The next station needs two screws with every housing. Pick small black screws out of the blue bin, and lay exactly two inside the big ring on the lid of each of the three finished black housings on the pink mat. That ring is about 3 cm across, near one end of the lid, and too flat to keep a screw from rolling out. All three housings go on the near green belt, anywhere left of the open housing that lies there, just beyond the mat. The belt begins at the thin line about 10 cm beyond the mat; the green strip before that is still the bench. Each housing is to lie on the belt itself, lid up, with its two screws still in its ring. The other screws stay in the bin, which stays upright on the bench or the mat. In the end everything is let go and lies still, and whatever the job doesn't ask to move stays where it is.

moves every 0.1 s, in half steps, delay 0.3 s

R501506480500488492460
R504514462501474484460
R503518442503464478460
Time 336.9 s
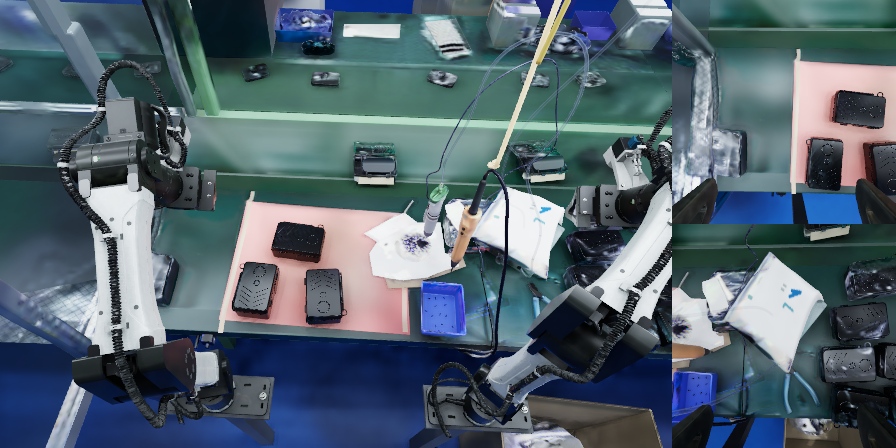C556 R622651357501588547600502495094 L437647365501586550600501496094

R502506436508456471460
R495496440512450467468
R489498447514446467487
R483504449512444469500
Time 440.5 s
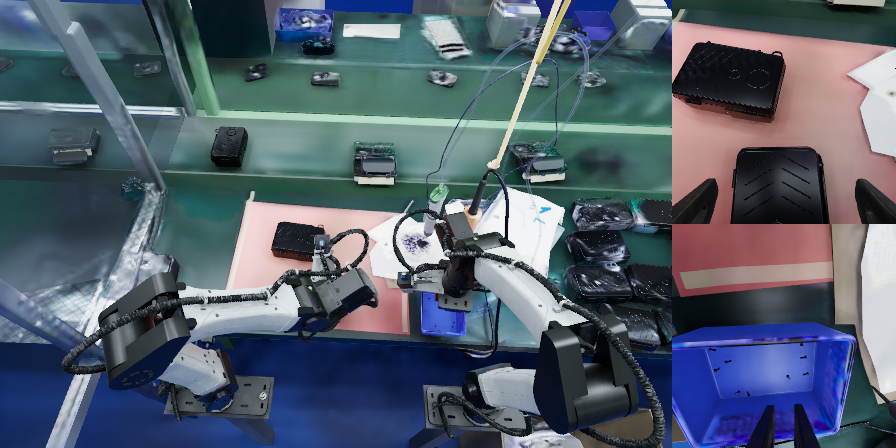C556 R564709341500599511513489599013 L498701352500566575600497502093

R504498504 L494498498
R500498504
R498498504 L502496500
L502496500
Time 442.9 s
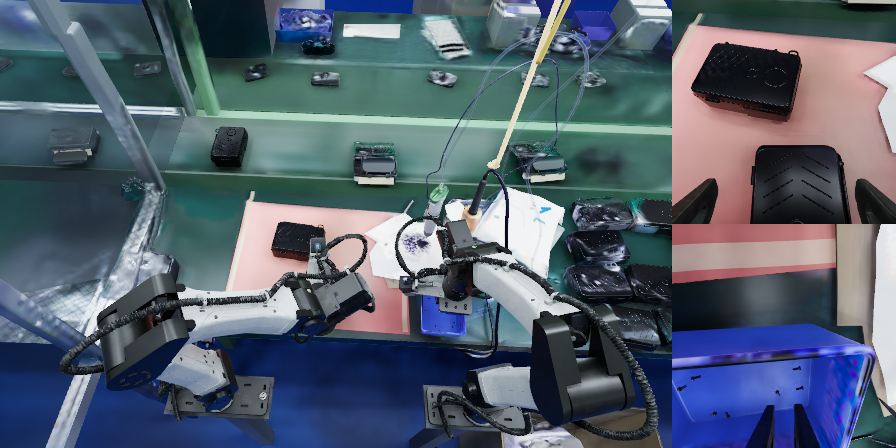C556 R567716343502599515512485598013 L495702352495565576600502505093

R505522482494498500500 L504506500
R505522480492498500500 L506510500
R501516482494498500500 L508516498
R500508492 L510520497
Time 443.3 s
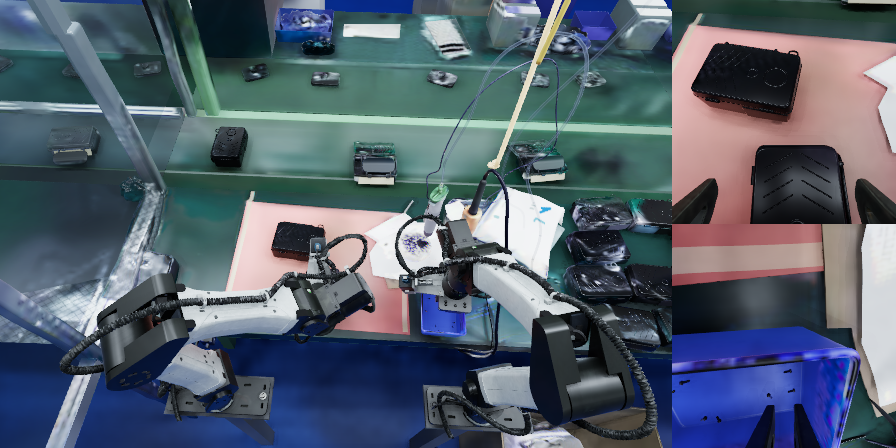C556 R567717344502599517512483598013 L495702352495565576600502505093

R498508496 L512524499
R498510498 L514528501
R498510498 L514524503
R498510498 L514522503
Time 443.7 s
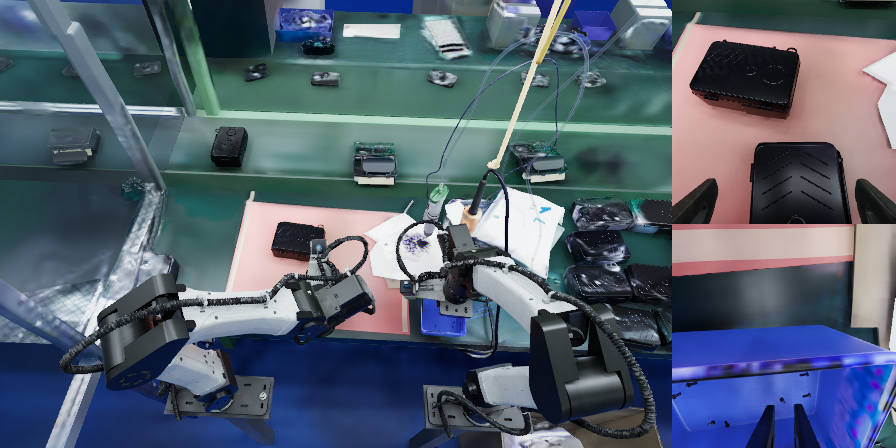C556 R567719342503599514511486598013 L495702351496565576600502504093

R496512500 L516522505
R496512500 L516522505
R498508500 L512518505
R498506500 L510512505
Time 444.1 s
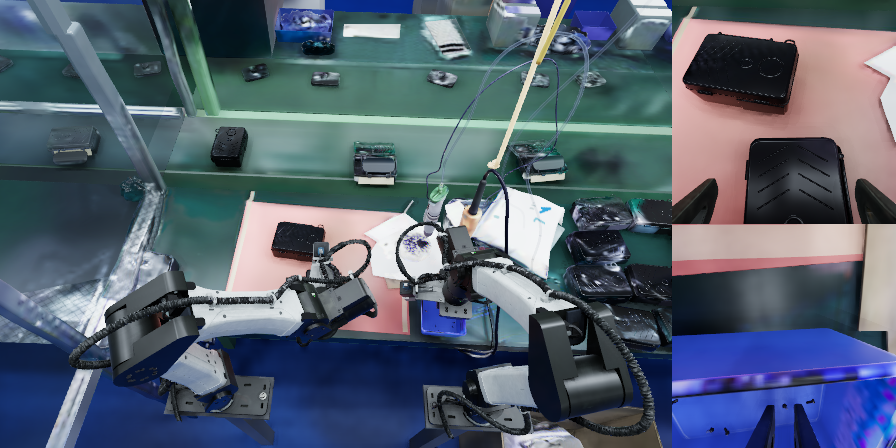C556 R568720342503599514511486598013 L496705351495565575600503503093

R498506500 L508510506
R498506500 L508510506
R496506500 L508510504
R498506500 L506508504
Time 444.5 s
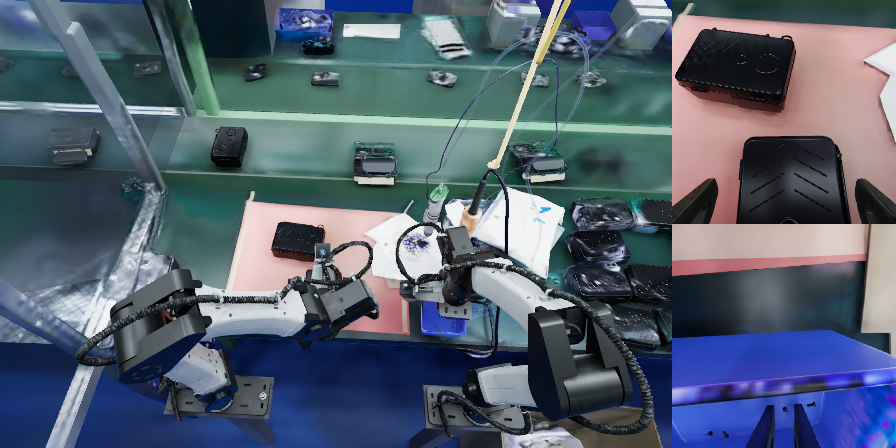C556 R567721342503599514511486598013 L497706351496566575600503503093

R498506500 L504504504
R498506500
R498506500
R498506500
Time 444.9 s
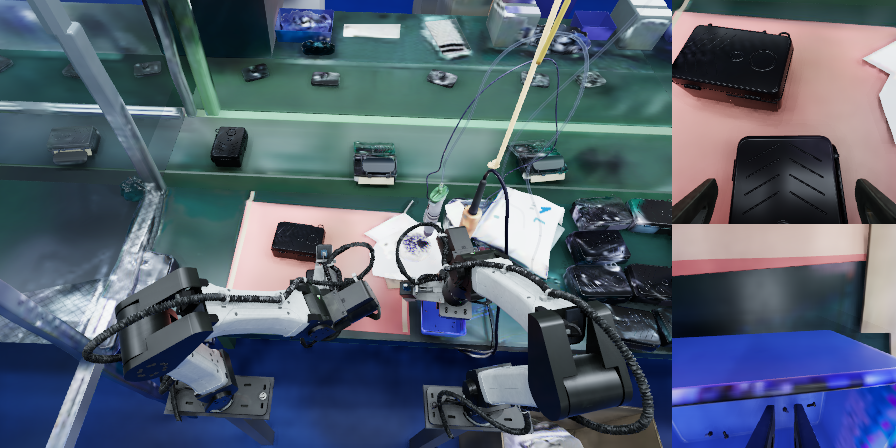C556 R567721342503599514511486598013 L498707351496566575600502504093

R498506500
R498506500
R498506500
R498506500500502500495 L496508500
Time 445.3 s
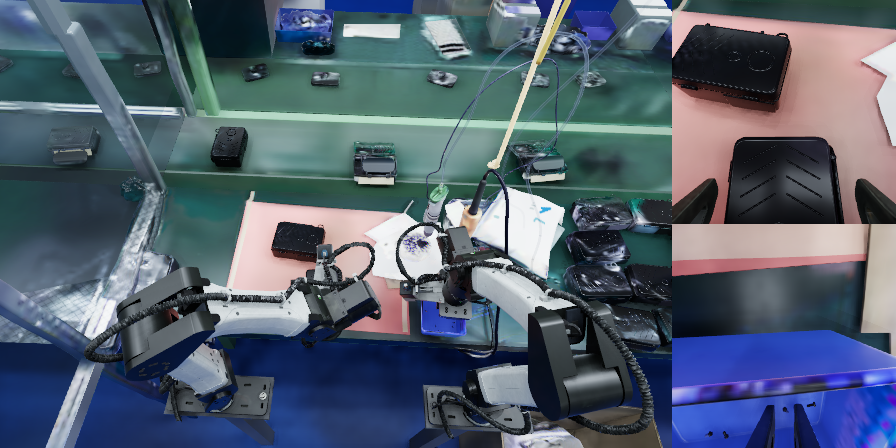C556 R568721342503599514511486598013 L498707351496565576600501504093

R498506500498502500495 L496518500500496500500
R498506500500502500494 L496526498
R498506500500500500495 L498524500
R498506502 L502518500
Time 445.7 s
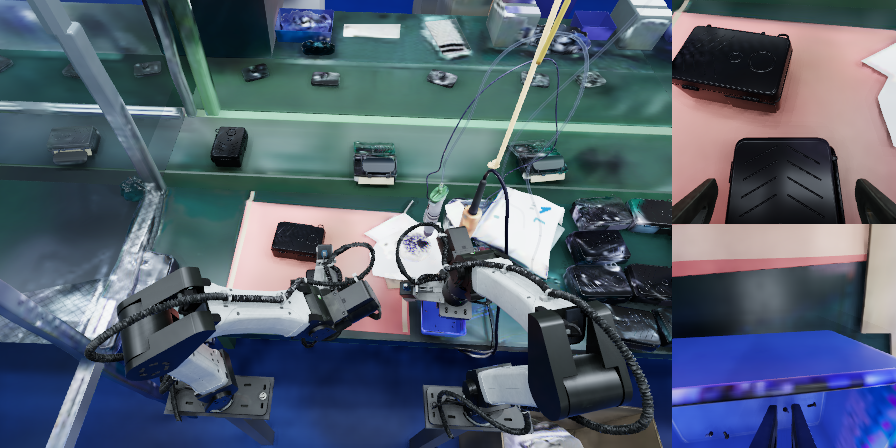C556 R567721342502599514511486598008 L498708351496565576600502504093

R498504502 L502516502
R498504502 L502512502
R498504502500502500504 L502512500
R498504500 L502514500
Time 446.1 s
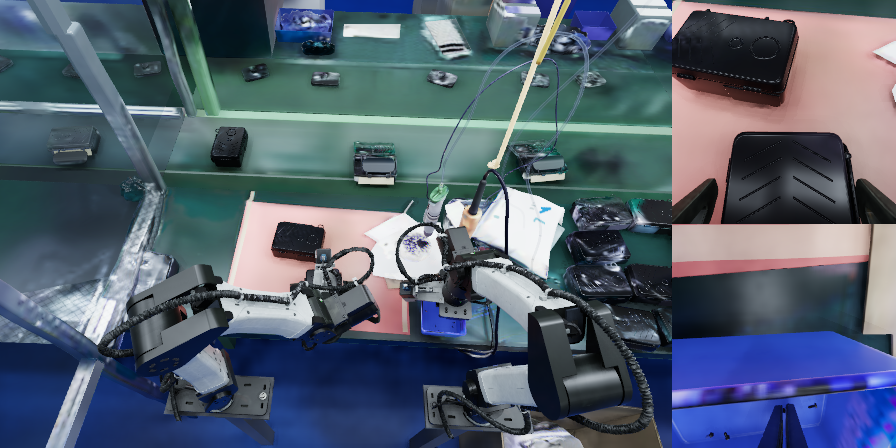C556 R567721342502599514511486598003 L497712351494565576600502506093

R498504502 L502512500
R498504502 L502508500
R498504500
R498504502
